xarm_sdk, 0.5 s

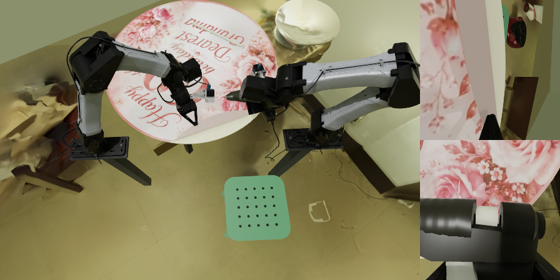R 105 -192 121, 39 8 -92, 22 -98 1, 73. L 77 40 42, -65 -36 -67, -68 -13 72, 0. Camera -304 -16 863, 35 0 -94, -4 -100 -2
right.set_servo_cartesian([104.8, -192.1, 120.6, 179.4, -23.7, 13.0])
right.set_gripper_position(660)
left.set_servo_cartesian([76.6, 40.0, 41.6, 132.9, -9.5, -69.2])
left.set_gripper_position(0)

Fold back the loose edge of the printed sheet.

right.set_servo_cartesian([43.3, -160.2, 89.9, 175.6, -23.9, 16.8])
right.set_gripper_position(630)
